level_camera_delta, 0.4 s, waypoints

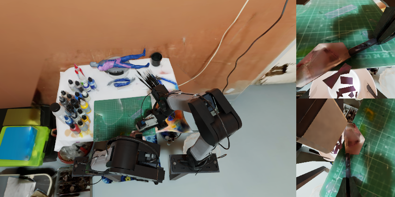R 18 830 284, -50 83 -26, -52 -5 85, 6. L -27 888 231, -5 51 86, 100 2 5, 67. Camera 847, 2 88 47, 100 -2 0

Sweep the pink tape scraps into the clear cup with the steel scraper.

R510491500505503500496 L500500500500500500498
